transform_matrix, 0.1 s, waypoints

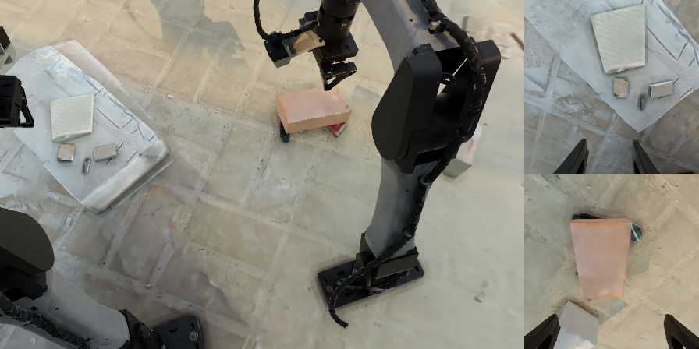R 386 -237 171, 3 2 -100, 100 -2 3, 93. L 386 294 225, 17 3 -99, -27 -96 -7, 40. Camera -2 15 697, 36 -13 -92, -31 -95 2
right matrix: 0.024 0.999 0.028 0.386 0.999 -0.024 0.024 -0.237 0.025 0.028 -0.999 0.171; gripper: 0.093
left matrix: 0.948 -0.271 0.167 0.386 -0.279 -0.960 0.026 0.294 0.153 -0.071 -0.986 0.225; gripper: 0.040

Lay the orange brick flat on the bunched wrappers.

right matrix: 0.029 0.999 0.021 0.379 1.000 -0.029 -0.002 -0.242 -0.002 0.021 -1.000 0.178
left matrix: 0.951 -0.266 0.159 0.385 -0.273 -0.962 0.026 0.294 0.146 -0.068 -0.987 0.224; gripper: 0.041
